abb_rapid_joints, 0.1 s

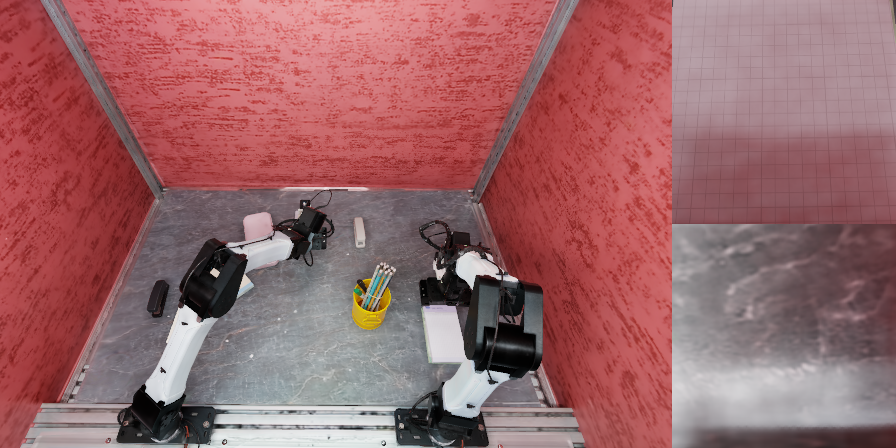R joints -10 98 58 -47 -2 -9, 294 -356 35, 5 0 -100, -1 -100 0, 87. L joints -34 140 104 -15 -23 -26, 533 28 19, 69 1 -72, 1 -100 -1, 86. Camera -114 -62 882, 63 0 -78, 1 -100 1
T_ROB_R: MoveAbsJ [-9.6,97.9,58.2,-47.0,-2.2,-9.3], vmax, fine, tool0;
T_ROB_R: g_MoveTo 87.3;
T_ROB_L: MoveAbsJ [-33.7,140.2,104.3,-15.4,-23.4,-25.7], vmax, fine, tool0;
T_ROB_L: g_MoveTo 86.3;

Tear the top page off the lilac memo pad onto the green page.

T_ROB_R: MoveAbsJ [-9.7,98.1,58.9,-47.8,-2.3,-9.7], vmax, fine, tool0;
T_ROB_R: g_MoveTo 46.0;
T_ROB_L: MoveAbsJ [-33.7,140.0,104.3,-15.0,-23.2,-25.6], vmax, fine, tool0;
T_ROB_L: g_MoveTo 81.7;
